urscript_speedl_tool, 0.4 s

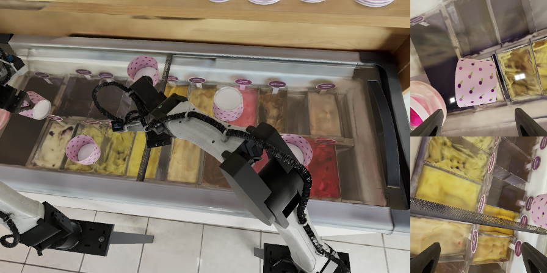R -195 633 327, -43 84 33, -14 -42 90, 94. L -610 598 403, -3 96 29, 90 15 -41, 83. Camera 730, -5 91 41, 100 5 0

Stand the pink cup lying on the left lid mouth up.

speedl(in_tool([-0.112, 0.015, -0.029, 0.04, -0.41, -0.26]), a=5) # right
rq_move(1) # right
speedl(in_tool([0.000, 0.000, 0.000, 0.00, 0.00, 0.00]), a=5) # left
rq_move(30) # left
